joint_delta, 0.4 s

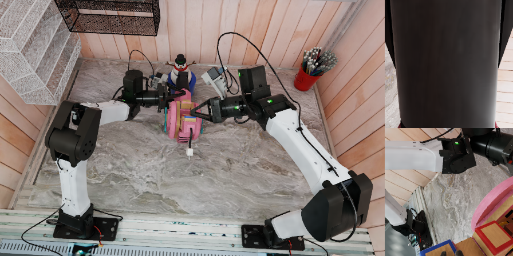R joints 23 86 77 -34 -55 9, 296 -33 282, 7 92 -39, 67 -33 -67, 7. L joints -16 121 73 28 61 -71, 450 22 141, 20 -96 -18, 3 -18 98, 60. Camera -91 -30 853, 50 1 -86, 4 -100 2

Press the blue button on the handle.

R514471467520516517500 L500500500500500503487
